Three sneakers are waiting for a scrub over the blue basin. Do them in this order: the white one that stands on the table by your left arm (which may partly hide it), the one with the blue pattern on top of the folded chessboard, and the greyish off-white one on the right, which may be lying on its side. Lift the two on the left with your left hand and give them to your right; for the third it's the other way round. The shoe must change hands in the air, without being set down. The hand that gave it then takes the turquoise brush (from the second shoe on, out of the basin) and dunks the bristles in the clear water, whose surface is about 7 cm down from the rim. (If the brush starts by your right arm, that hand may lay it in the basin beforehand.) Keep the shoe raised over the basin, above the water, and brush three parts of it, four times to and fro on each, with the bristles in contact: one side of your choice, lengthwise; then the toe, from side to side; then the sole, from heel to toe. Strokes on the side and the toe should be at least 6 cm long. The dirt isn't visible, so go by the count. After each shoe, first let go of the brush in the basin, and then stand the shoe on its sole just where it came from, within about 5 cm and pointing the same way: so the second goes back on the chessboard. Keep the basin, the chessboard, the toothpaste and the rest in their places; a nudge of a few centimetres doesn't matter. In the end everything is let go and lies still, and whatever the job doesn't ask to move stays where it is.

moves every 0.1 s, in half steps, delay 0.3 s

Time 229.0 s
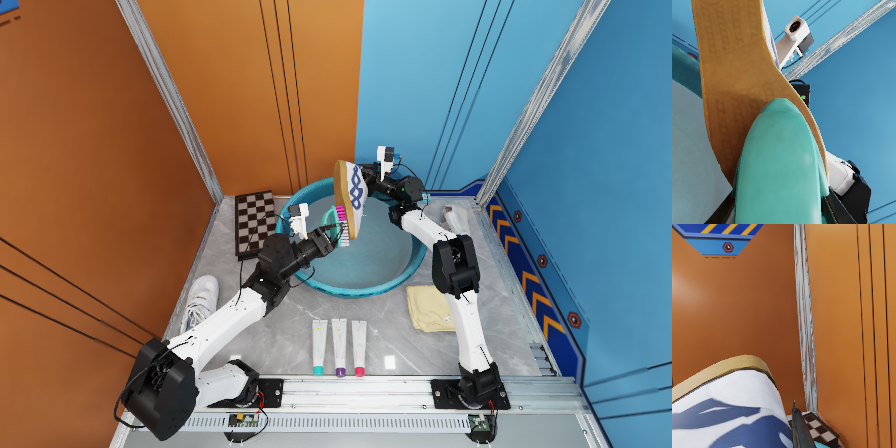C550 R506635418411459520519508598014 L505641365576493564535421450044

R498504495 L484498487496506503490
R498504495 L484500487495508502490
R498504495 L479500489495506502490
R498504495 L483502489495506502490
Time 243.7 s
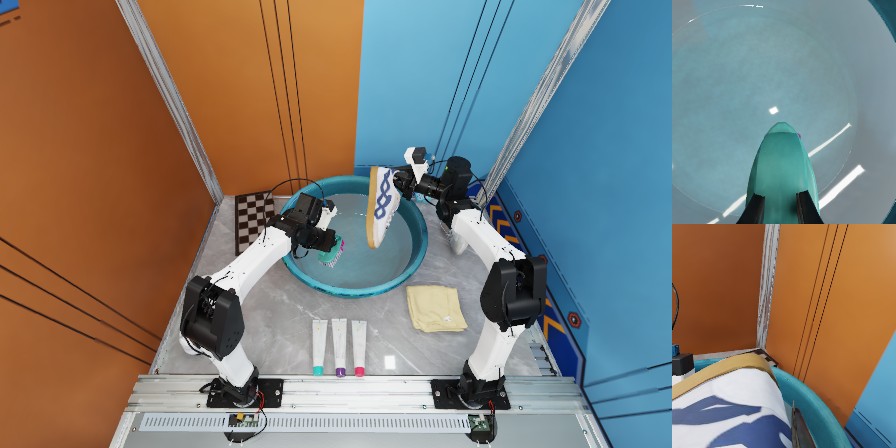C550 R533634412410494543544486589014 L497676377553576538581467452018

R466522514487486516490 L490366479523496447490
R462524516486484518490 L491358475525496443490
R467522517487488516490 L491376478523498451490
R463526519485486517490 L489364474525496448490
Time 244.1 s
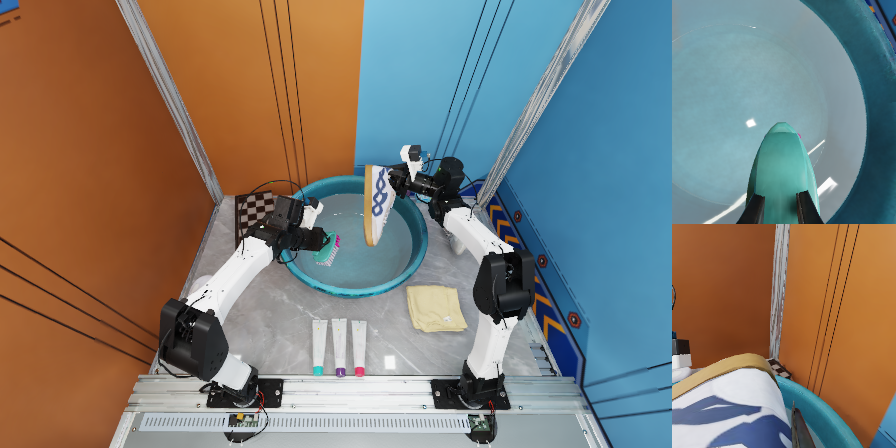C550 R528633412408489537537493592014 L494667373564564542576452456018

R459526519483486520490 L489356469527496444490
R467520517487490516490 L491376475524498454490
R461526518484490519490 L489366469526498450490
R459526519482490522490 L491360466529498445490
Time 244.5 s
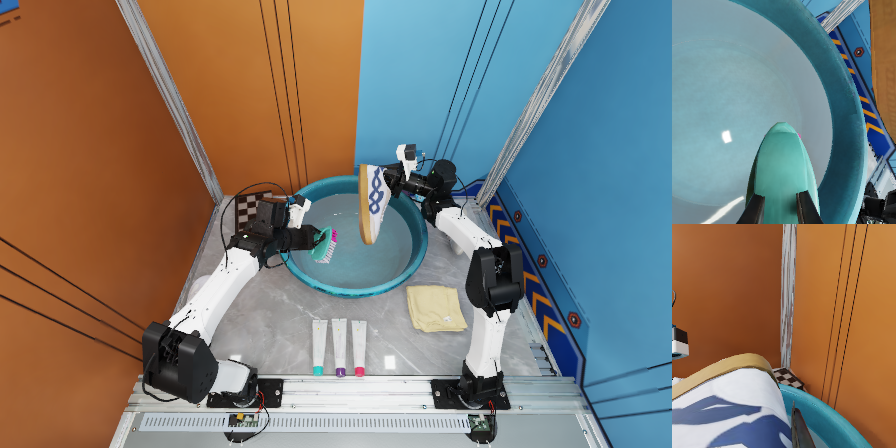C550 R523633414406482530531498595014 L490659369573550546568438460018

R467524521484492519490 L491382469526498455490
R457530523482496522490 L498374465527498453490
R453532525480502526490 L504370466529498452490
R461526527483504525490 L502386470527498460490
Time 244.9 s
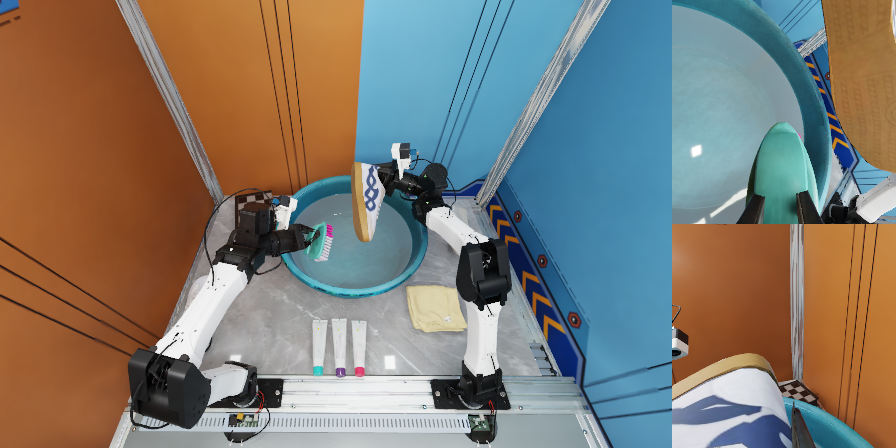C550 R517633414406475524523504597014 L487651366579535551556426464018

R466526530482510522490 L515396476528500467490
R476524533483514520490 L526404484530500473490
R484522535485516519490 L531418484528500476490
R486526536486516518490 L528422485526498480490
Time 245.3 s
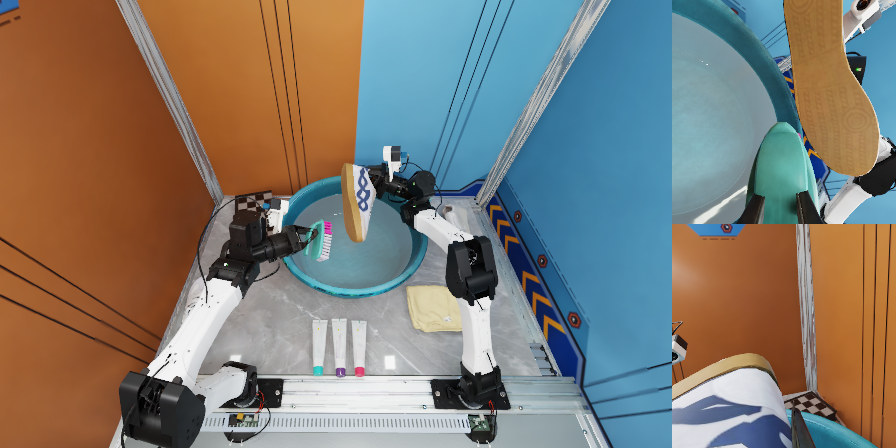C550 R510635413407469520518510598014 L488644363581522554545418465018

R490532537485514512490 L516420490527496482490
R494534537484514510490 L512420495528494485490
R494530533487512507490 L514424494530496486490
R492530528490512506490 L518428491529500488490
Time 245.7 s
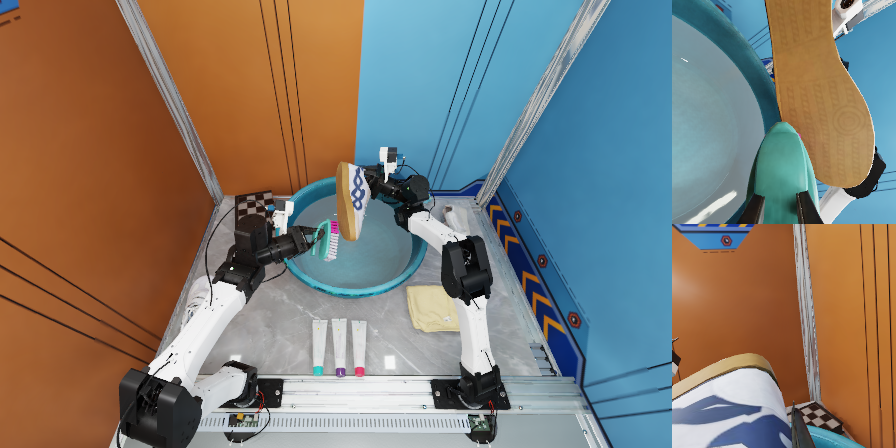C550 R508634414410464523520512597014 L493644363583517553540415465018

R491530527490510506490 L520430492528502490490
R487530525490510506490 L516432490528502490490
R486528522491510504490 L515432488528504490490
R487520516494508503490 L517428484528506490490
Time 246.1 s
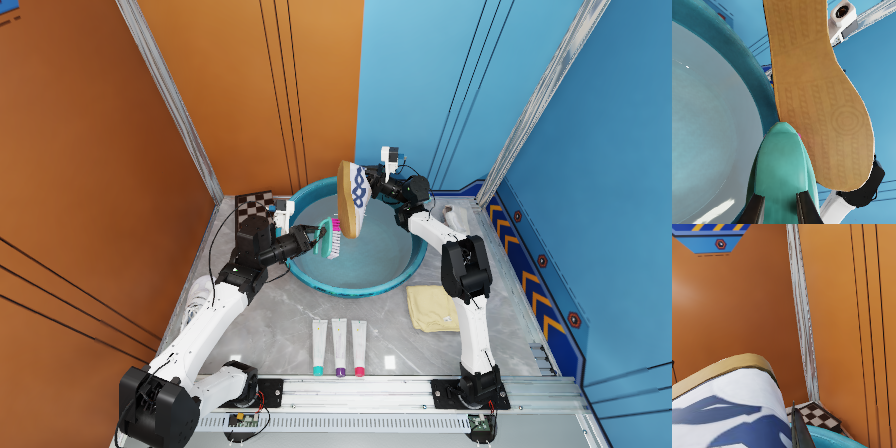C550 R509634415410463525521514597014 L494643364581516556541415465018

R490510511496506503490 L519424481528510490490
R491506504 L522422475529512488490
R492504503 L523422473527514487490
R493504501 L524424472526516489490
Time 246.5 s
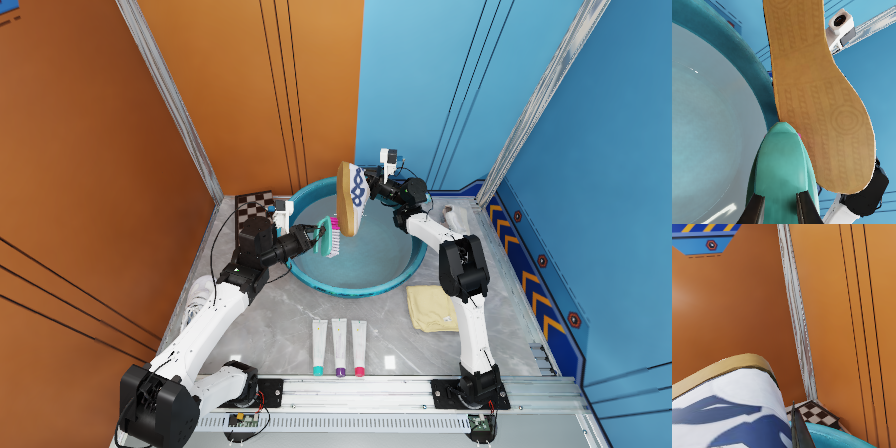C550 R509638417412463528523518596014 L493645366578517560543416467018

R492504498 L523428473525516491490
R492504498 L521430473525516491490
R494506499 L521430473525516491490
R494506499 L521430473525516491490
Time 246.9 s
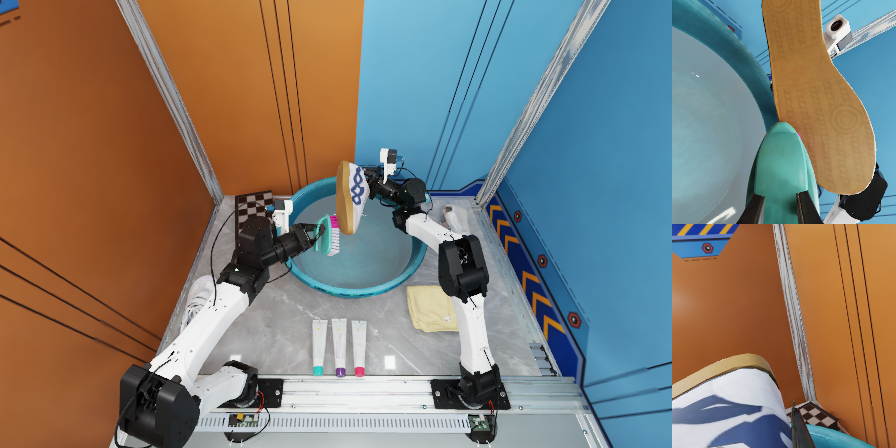C550 R509637418412462530524519595014 L493644366578516561543416467018

R492506498 L522430471525516491490
R492506498 L522430471525516491490
R492506498 L521432473525516491490
R494506499 L521432473525516491490
R492506498 L521432473525516491490
R492506498 L522432471525516491490
R492506498 L522432471525516491490
R494506499 L521432473525516491490
R493506496 L521434473525516491490
R493506496 L522434471525516491490
R494506499 L522434471524516492490
R493506496 L522434471524516492490
R493506496 L521434473524516492490
R495506497 L521434473524516492490
R493506496 L521434473524516492490
R493506496 L521436473522516491490
R494508499 L521436473522514491490
R494508499 L520436474522514491490
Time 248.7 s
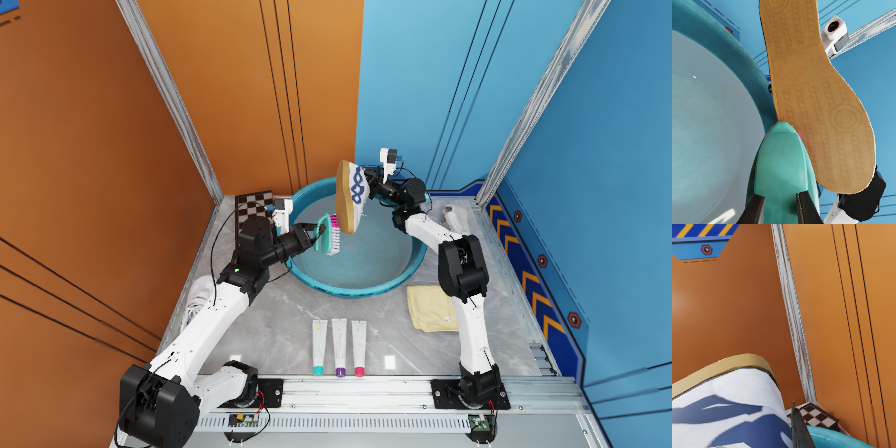C550 R508637418413462530524520595014 L493643366578515561542416466018

R494508499 L520438474522514491490
R494508499 L520438474522516491490
R494508499 L520438474522516491490
R494508499 L520438474522514491490
R494508499 L520438474522514491490
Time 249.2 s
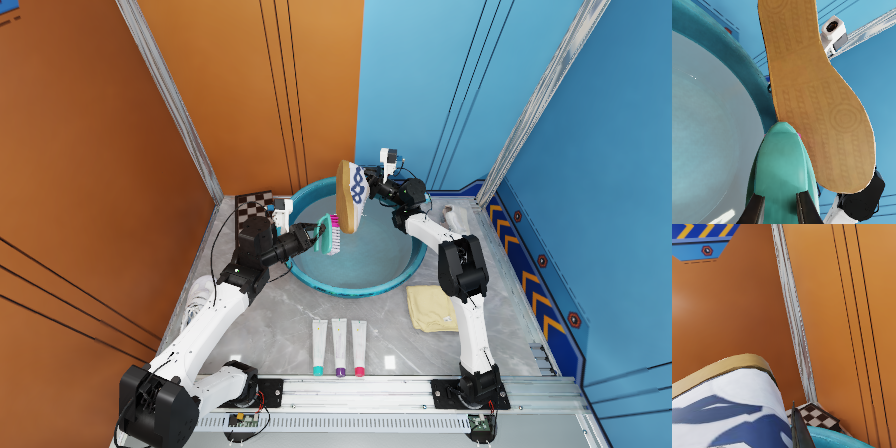C550 R508637418413462530524521595014 L493643366578514561542416466018

R494508499 L520438474522514491490
R494508499 L518440473522514491490
R494508499 L518440473522514491490
R494508499 L518440473522514491490
R494508499 L517440475522514493490
R494508499 L519440476522514493490
R500500500500500500490 L500500500500500500490
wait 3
L489498499
L479498498
L479498498
L472498497
R504502500 L471500496
R506502501 L468500497
R510502503 L466498496
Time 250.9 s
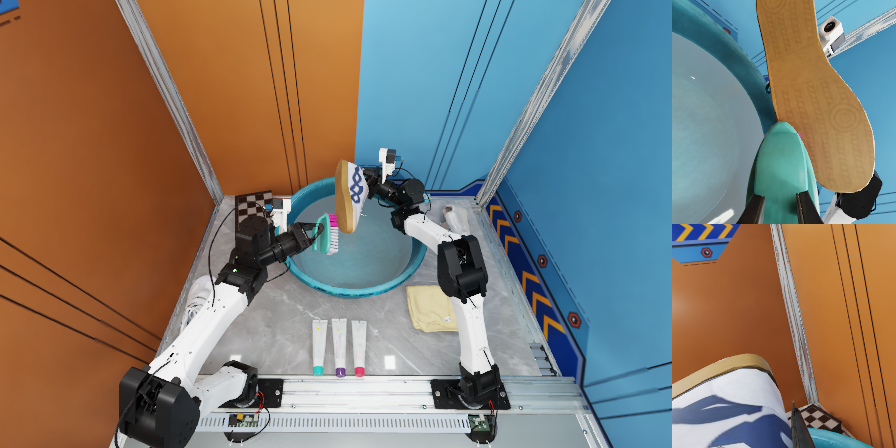C550 R507637418413461530524521595013 L492642366579514560541416466018

R512502504 L465498498
R513502505 L464498499
R512502504 L461502505501492503490
R510502503 L459506510500488504490
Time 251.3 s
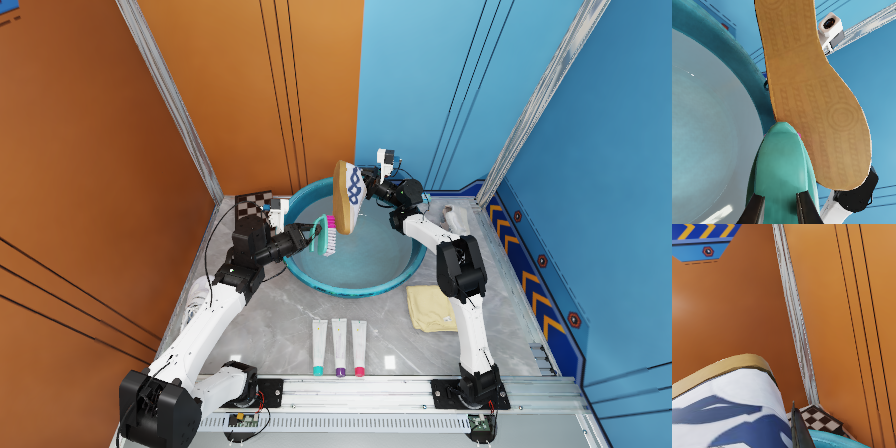C550 R506637417413461530524520595013 L491642364581513557539415464018

R506502501 L463506510500486504490
R506502501 L467506512500486504490
R504500500 L469504513501486503490
L468504515501484503490
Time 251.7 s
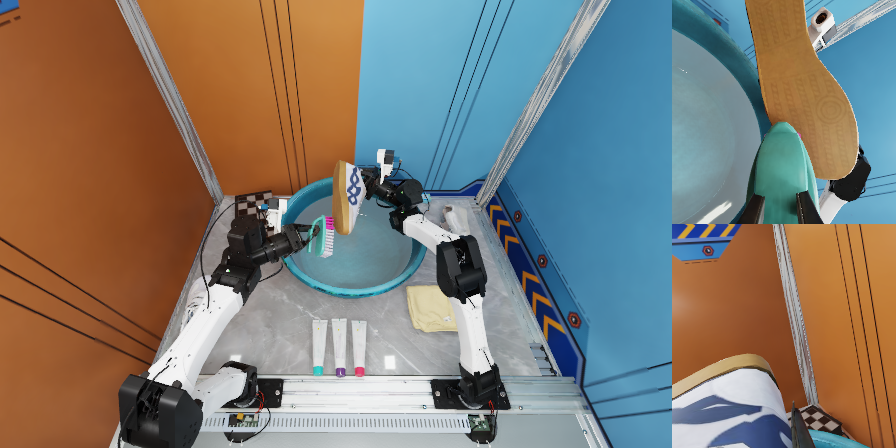C550 R506637417413461530524520595013 L489641363583513555538415463018

L468504515501484503490
L468504515501484503490
L472504515501486503490
L481506510499488502490
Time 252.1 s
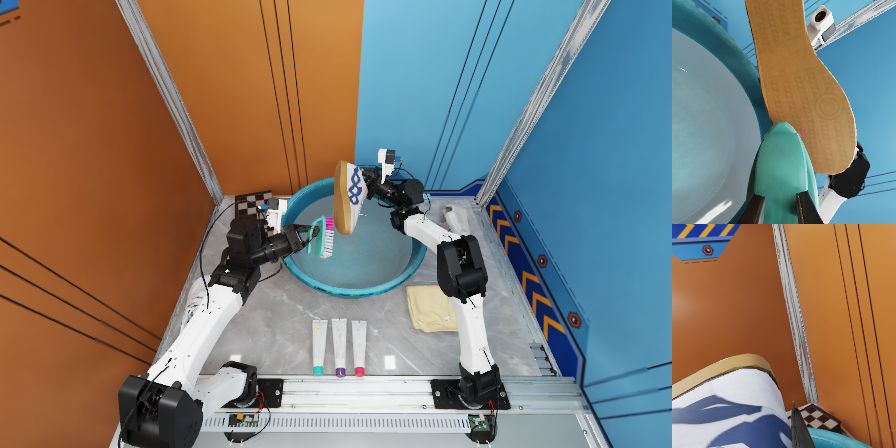C550 R507637417413461530523520595013 L489641363583513555538415462018

L489506508499492502490
L495506506
L498502504
hold
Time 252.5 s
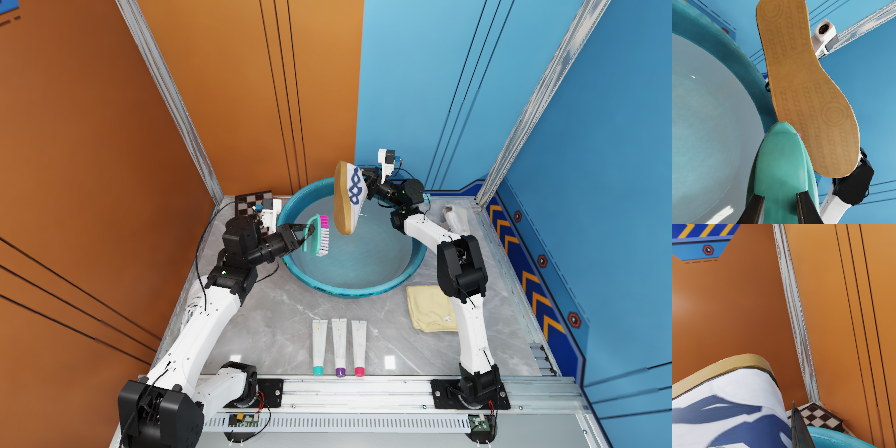C550 R507637417412462529523521595013 L486642364580513559540416464018

hold
hold
hold
R508498497501500498490 L487498503500502504490
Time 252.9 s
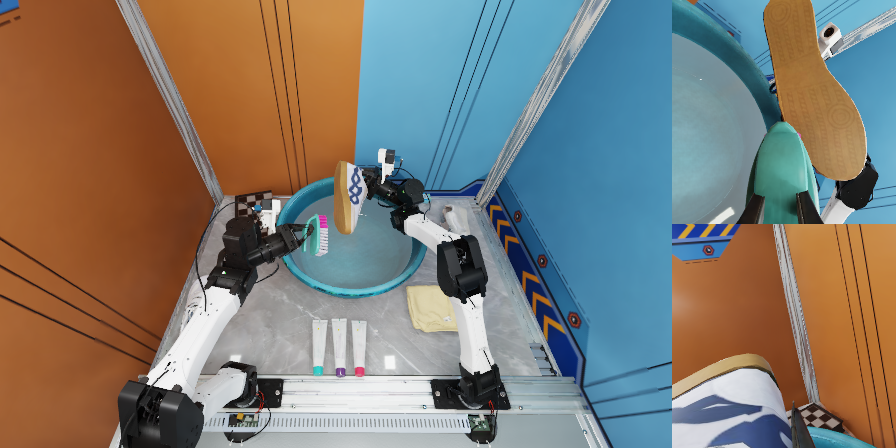C550 R507637417412462529523521595013 L485642365579514560541416465018

R515498497501502494490 L476496508499502511490
R538496492506506485490 L484510526500506527490
R558494487507510477490 L506520541500512538490
R572486479513514471490 L533540549500518547490
R574460466520514470490 L543562547497518553490
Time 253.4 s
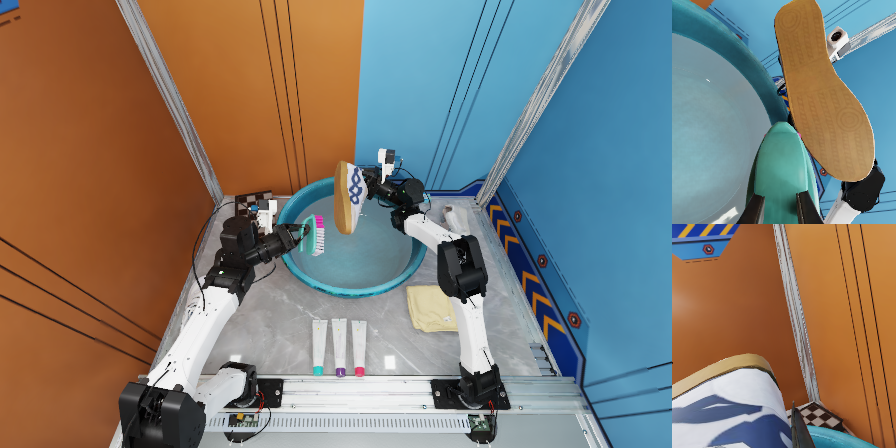C550 R508639418412463530523521595013 L481643367576518562546418467018

R563444456526512471490 L551572540498518555490
R552448452526510471490 L550570539501516555490
R545468456525510470490 L546570537503514555490
R545486460521510468490 L544570536503514555490
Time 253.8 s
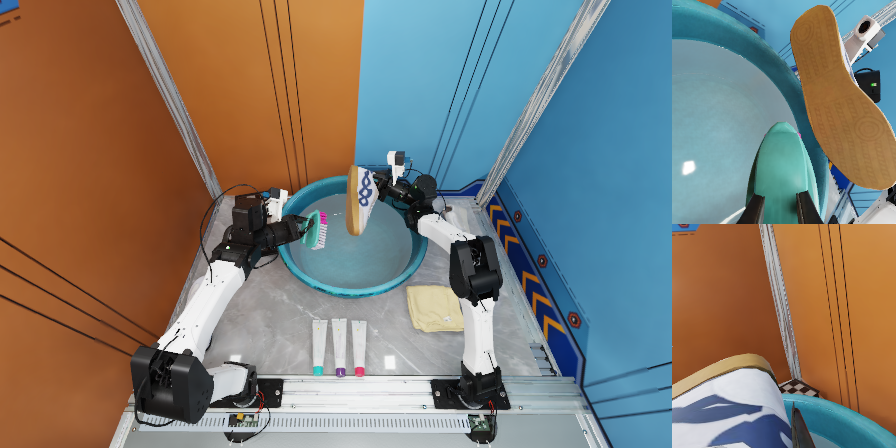C550 R520641419410476537534516593013 L487651375575536555561430463018

R547496466517512468490 L543574534503514555490
R549496467517512468490 L542576531503514555490
R546490463518512469490 L540578527501514555490
R545486460520512470490 L540580527501514555490
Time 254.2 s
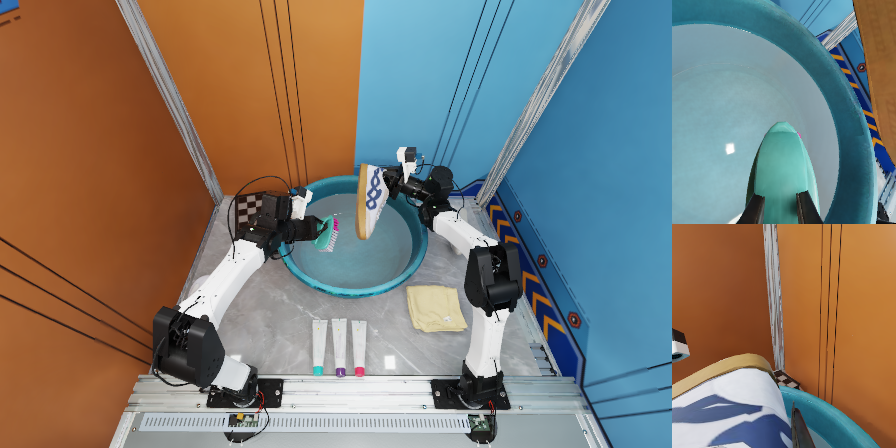C550 R527638416410485541541503591013 L494662381567555550574449457018

R544486459520510470490 L538580526502512553490
R544486462521510473490 L535582525502512553490
R543490464521510473490 L532584521501512550490
R542494463518510473490 L530586520501512546490
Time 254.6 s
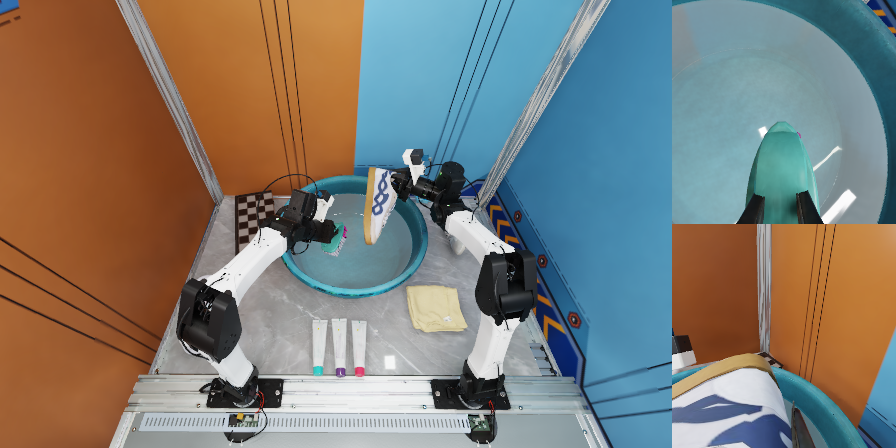C550 R534638414412495547547492588013 L501675385554571545581470450018

R535494462517508475490 L527580518499510540490
R526492464516504481490 L519578515499508533490
R519490463515500483490 L516572513501506525490
R512486468513498489490 L510572507501504516490
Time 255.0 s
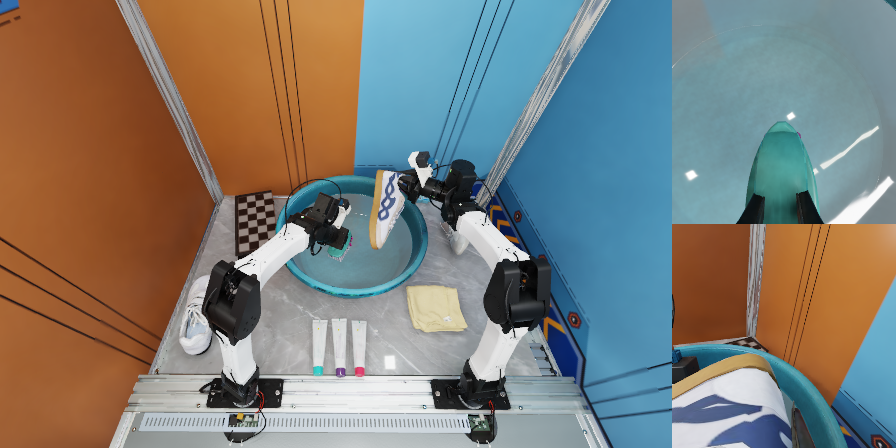C550 R541639413415502553551481584013 L506689387540581542582488444018

R507484470511496492490 L510568507502502510490
R502478470511496497490 L509560505501500507490
R500474469512494499490 L510558503
R500472469512494499490 L512552502
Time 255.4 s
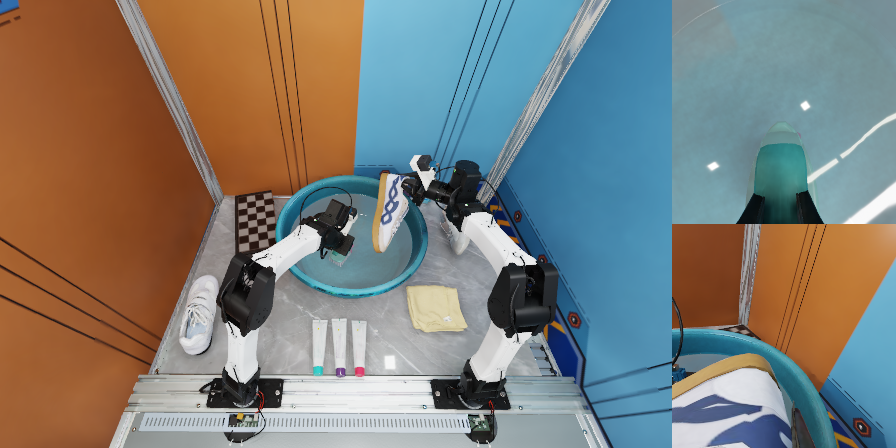C550 R544641412417507555552476582013 L507698389533585541582496442018

R500470469512494499490 L511548501
R499468472512494499490 L511538501
R498474478509494500490 L512528499
R497490487506494501490 L512520499499502502540
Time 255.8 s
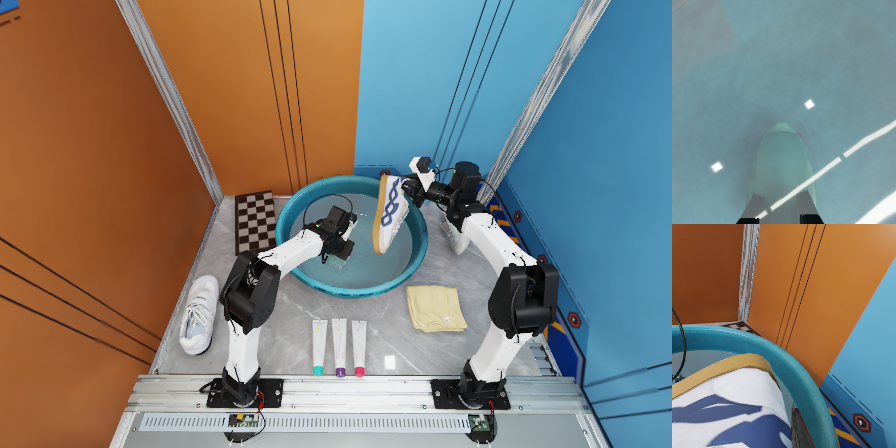C550 R544641411417507555552475582013 L507704389532585542582497443018

R497504496 L510520498499502502540
R498512504 L509522496497502501540
R499508506 L506524492496502503525
R501506507 L505526491494500503520
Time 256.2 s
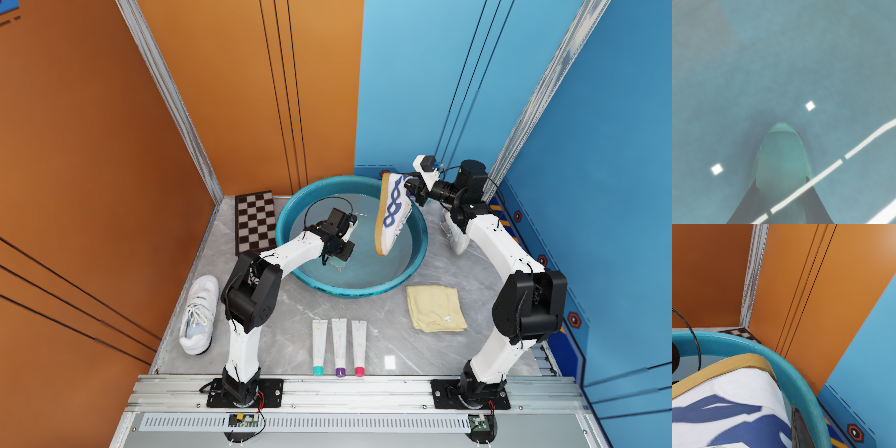C550 R544636408415504553550471582013 L507705390533584543582498442056

R501508507 L502522492494500503508
R501508507 L498514495
R499508506 L496504498
R499508506 L496498498
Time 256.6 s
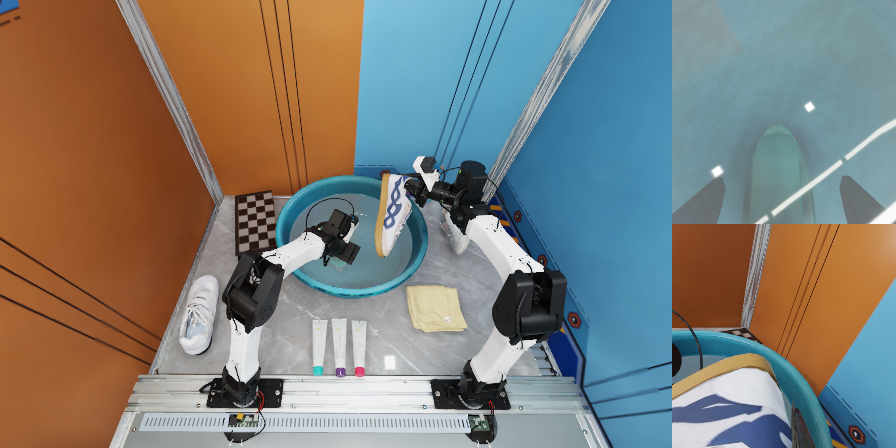C550 R544636408415504553550470582013 L509708389533585542581498442080

R499508506 L496504495
R499508506 L495510493496498503500
R500508504 L493516492
R500504504 L495512493
L493516492496496503500
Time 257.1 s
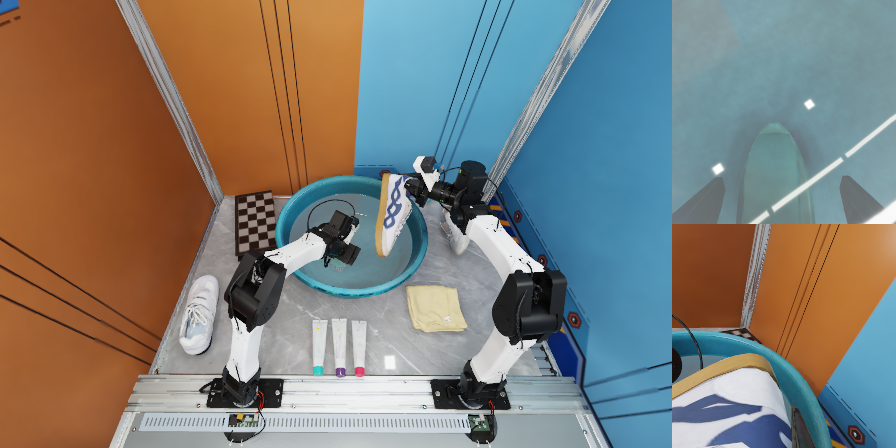C550 R544636408415504553550471582013 L508709389532585541581498442080

L495516493
L497518494497496501500
L498514495
L503506499
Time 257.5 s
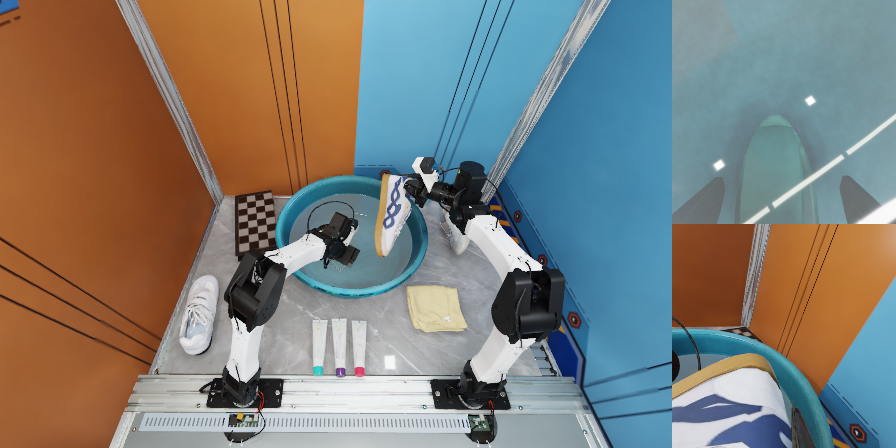C550 R544637408415504553550471582013 L507710388530586540582498442080

L504502502
L504502502
L504502502
L504502502
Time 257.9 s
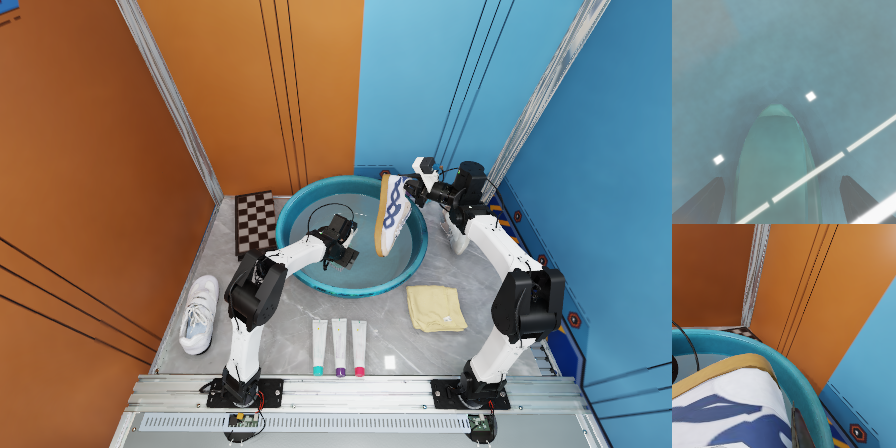C550 R544637408415504553550471582013 L506712387529587539582498443080

hold
hold
hold
hold
hold
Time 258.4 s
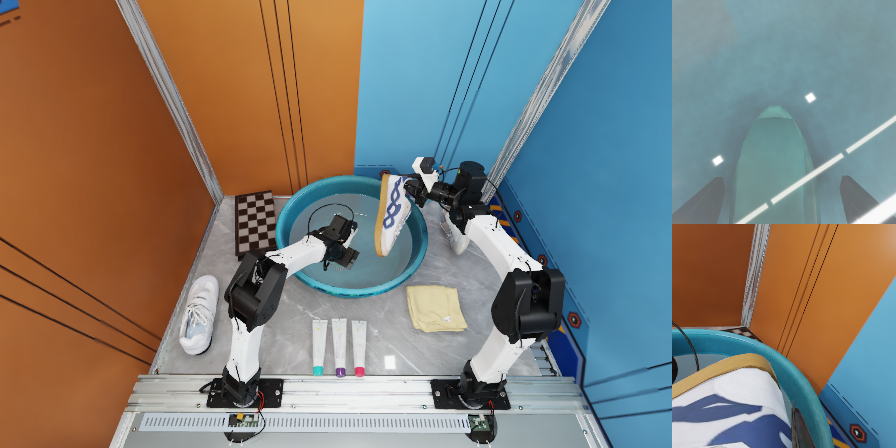C550 R544637408415504553550471582013 L507712387530587540582498443080

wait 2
L497500505
L497502510
L497500510
L500496509
L503488508501502498460
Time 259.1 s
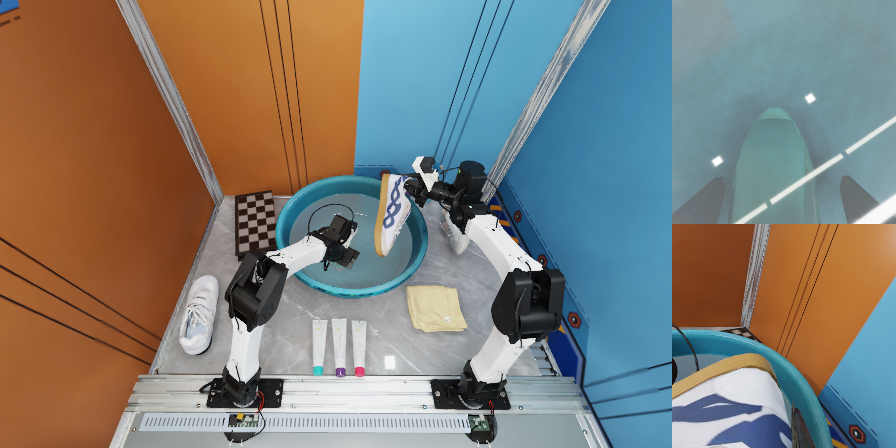C550 R544637408415504553550471582013 L507713387529587540582498443080

L503486508503502499460
L503486508503502499460
L503486508501502498460
L503486506501502498460
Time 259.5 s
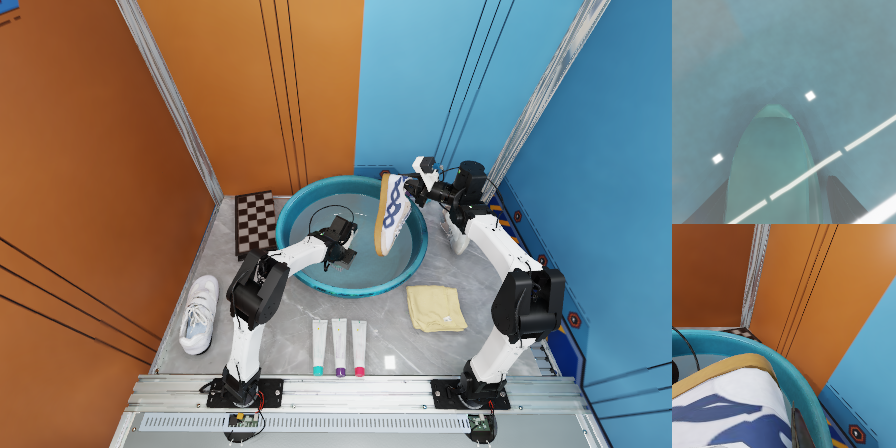C550 R544637408415504553550471582013 L507714387529587539583498444046

L502488505501502498460
L499496502500500500460
hold
hold
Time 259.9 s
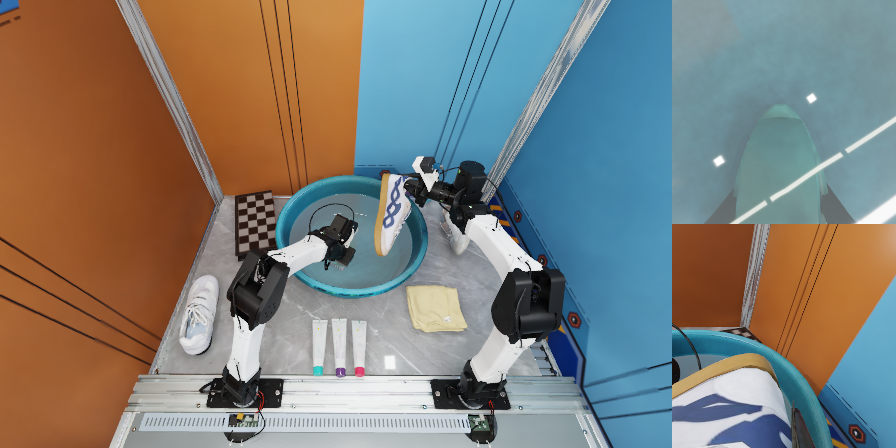C550 R544637408415504553550471582013 L507712388529587540582498443044

hold
hold
hold
L499496502501500498514
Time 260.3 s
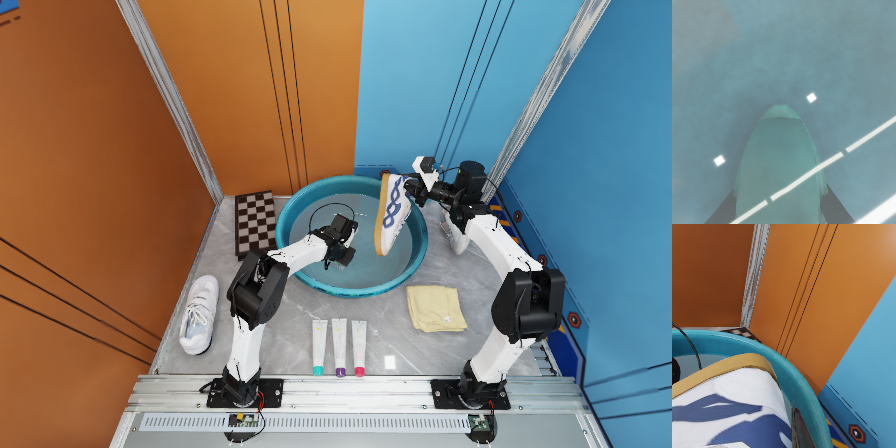C550 R544637408415504553550471582013 L507713388529587539582498443044

L502494501501500498511
L502494501501500498511
L502494501
hold
hold
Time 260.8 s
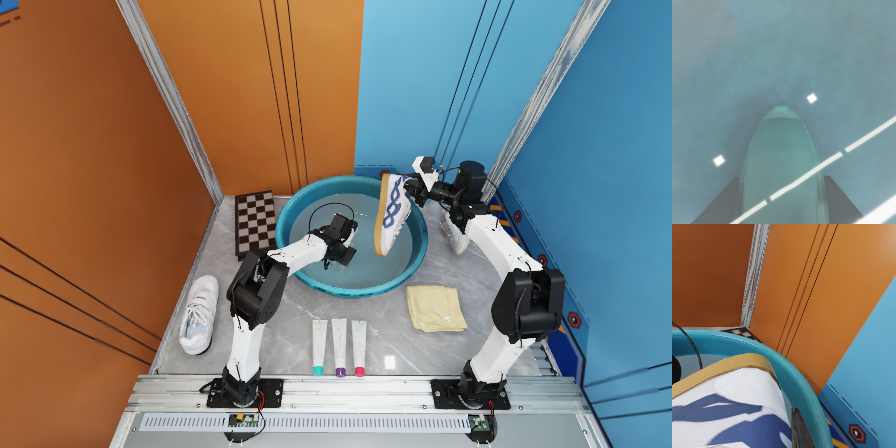C550 R544637408415504553550471582013 L507712388529587539582498443055

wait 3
L499498497500500500493
L499498497500500500493
L499498497500500500495
hold
hold
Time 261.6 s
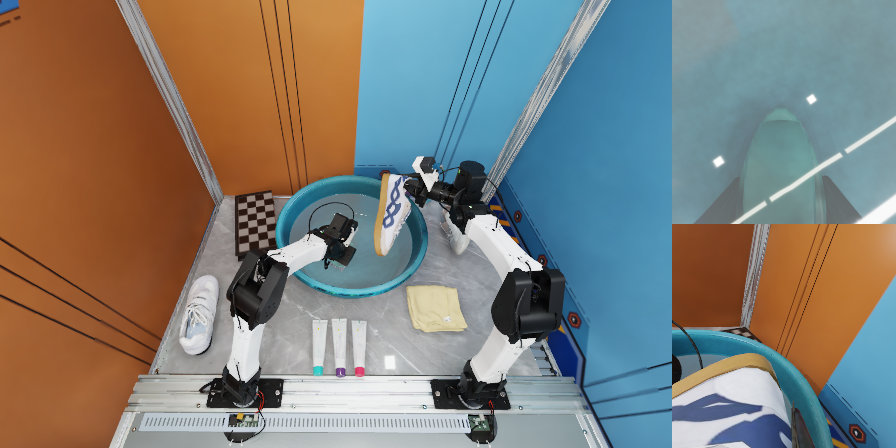C550 R544637408415504553550471582013 L507712388529587540582498443049

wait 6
L499500497500500500493
L499500497500500500493
L498500499500500500495
hold
hold
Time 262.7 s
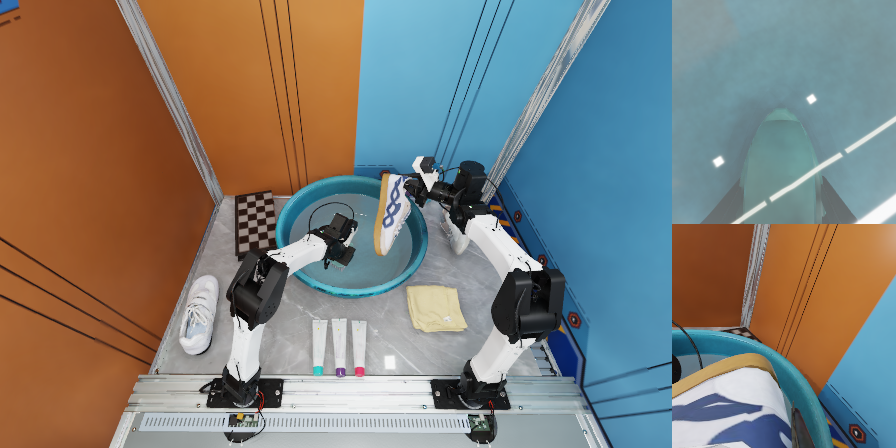C550 R544637408415504553550471582013 L507712388529587539582498443046

hold
L500500500500500500490
hold
L500500500500500500494
L500500500500500500495
L500500500500500500495
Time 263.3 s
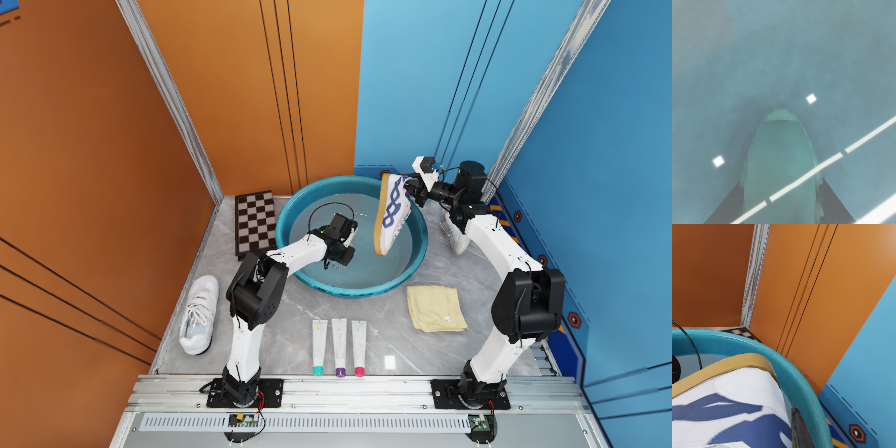C550 R544637408415504553550471582013 L507712388529587539582498443044

L500500500500500500460
hold
hold
hold
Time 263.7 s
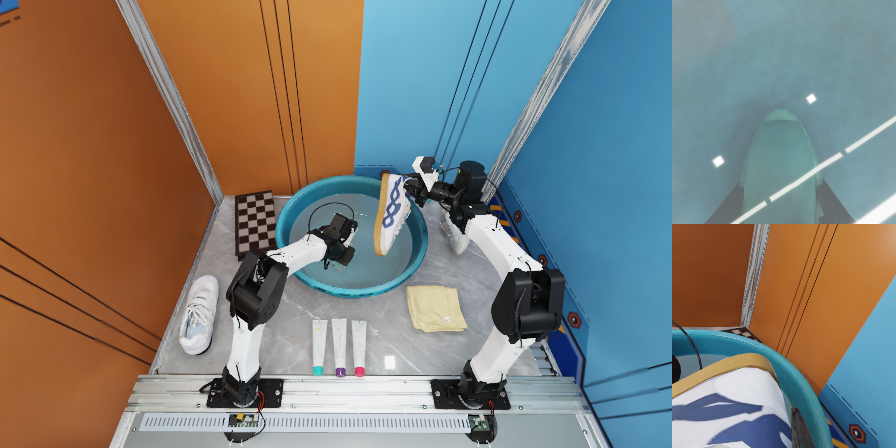C550 R544637408415504553550471582013 L507712388529587539582498443044

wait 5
L500470500
L500440500
R497500501 L498412499501500498490
R493500501499500502490 L501386503504500493490
R492498503498498504490 L497380501506500489490
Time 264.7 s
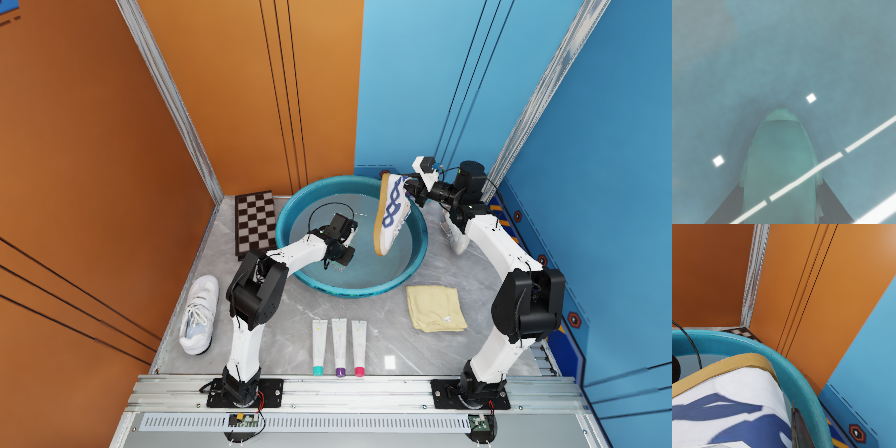C550 R544637408415504553550471582013 L506711387528588538582498443044

R492498503 L496408498502498492490
R486498506496496507490 L488422489500498487490
R474494507496494512490 L483426480498496478490
R465490507497492514490 L477416475500496470490
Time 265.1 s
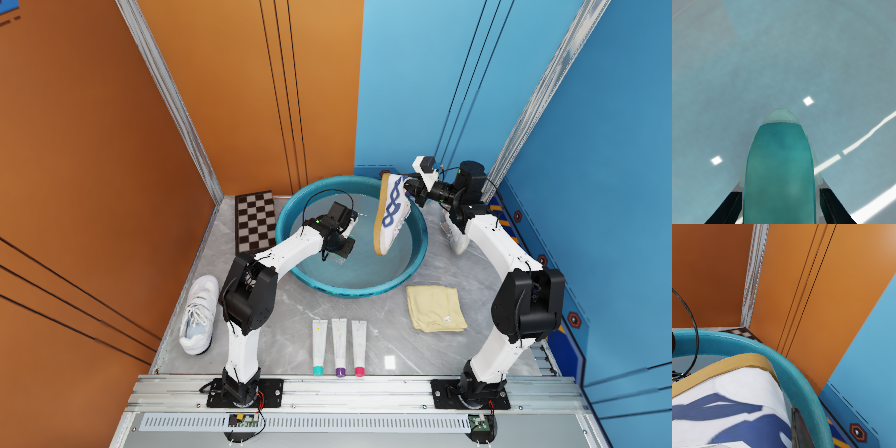C550 R544637409415504553550473582013 L506695387532586541582496443044

R467488503500492513490 L482430479500496473490
R463486501499488515490 L485432477500496469490
R461480502500488518490 L485438472499496463490
R461480502500486518490 L484448474496496464490
